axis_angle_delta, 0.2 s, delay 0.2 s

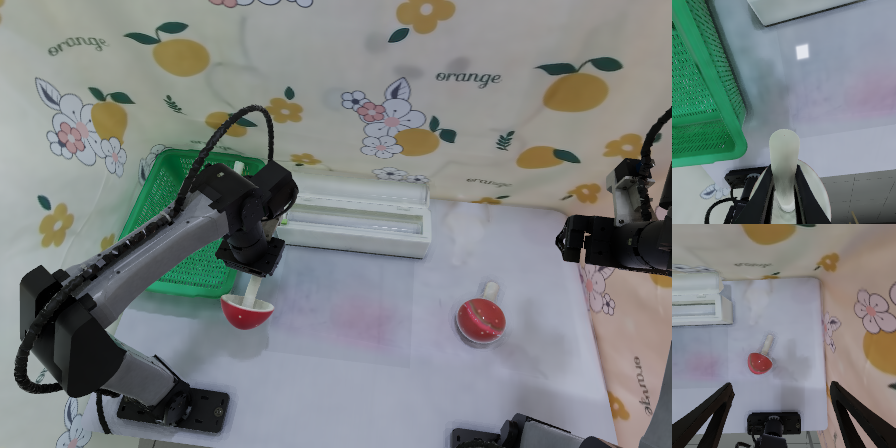R 276 -350 315, 47 1 -88, -1 -100 -1, 93. L 229 176 169, 0 0 -100, -18 -98 0, 19. Camera -69 -8 864, 51 7 -86, 14 -99 0

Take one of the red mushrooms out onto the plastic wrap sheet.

left position: -3.2 -5.7 -2.2; rotation: -0.08 -0.04 1.00 8.1; gripper: 0.0
